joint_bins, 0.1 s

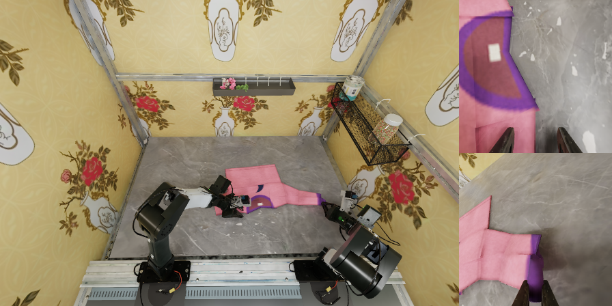R joints -48 68 17 -2 -52 -10, 250 -390 61, 83 24 -51, -6 -86 -51, 11. L joints -38 105 50 -6 38 47, 237 -4 21, -7 -71 -70, -100 8 2, 40. Camera -122 50 877, 64 0 -77, -1 -100 0

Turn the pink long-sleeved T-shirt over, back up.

128 128 128 128 128 128 0 128 128 128 128 128 128 113
